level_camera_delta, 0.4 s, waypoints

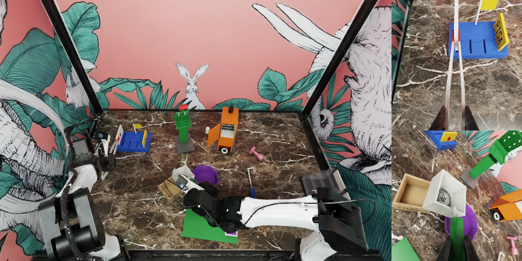R 14 741 355, -29 55 78, 62 -51 59, 16. L -343 772 487, 0 74 67, 100 3 -3, 22. Camera 887, 1 77 64, 100 -2 0

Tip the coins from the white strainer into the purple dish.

R533513506481508517484 L500500500500500500487
